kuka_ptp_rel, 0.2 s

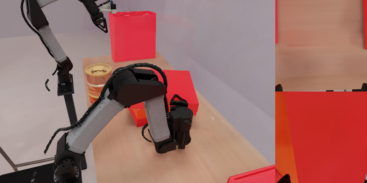R joints -2 132 54 80 -72 -88, 439 -167 107, 34 94 2, -1 -1 100, 78. L joints 17 72 89 -82 10 18, 255 360 295, 45 -3 -89, -5 -100 1, 92. Camera 92 -737 586, 26 80 -54, 95 -30 1

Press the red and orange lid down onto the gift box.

R: PTP_REL {A1 0.03, A2 -0.17, A3 -0.07, A4 -0.51, A5 -0.05, A6 -0.32}
R: GRIP(92.8)
L: PTP_REL {A1 -5.29, A2 2.29, A3 -0.35, A4 2.47, A5 0.19, A6 -2.56}
L: GRIP(93.2)
